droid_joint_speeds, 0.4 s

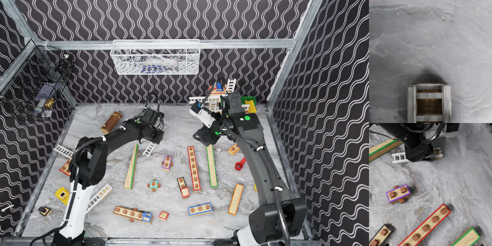R joints 11 87 91 -58 -28 -36, 360 -159 280, 41 56 -72, 81 -58 2, 70. L joints -21 135 106 -32 -1 -1, 504 47 29, 44 -20 -88, -42 -91 0, 46. Camera -101 -108 914, 62 1 -79, 1 -100 -1

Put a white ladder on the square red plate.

[0.00, 0.00, 0.00, 0.00, 0.00, 0.00, 0.26, 0.00, 0.03, 0.02, 0.01, 0.00, 0.00, 0.52]
